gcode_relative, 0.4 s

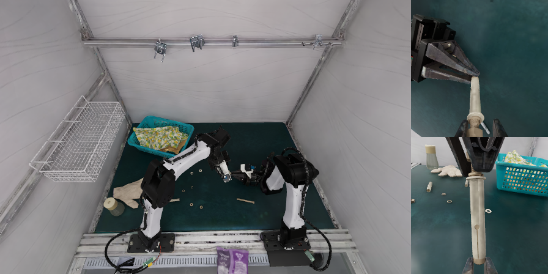R 305 -90 61, 16 98 -9, 98 -15 9, 10. L 302 -38 139, 4 -40 -92, -26 88 -39, 23. Camera -126 68 882, 65 -2 -76, -2 -100 1

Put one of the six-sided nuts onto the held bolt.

T1 G91 G1 X0.9 Y0.0 Z0.1 A0.0 B0.0 C0.0 S0.0
T2 G91 G1 X-1.3 Y-1.2 Z-0.2 A0.0 B0.0 C0.0 S23.1
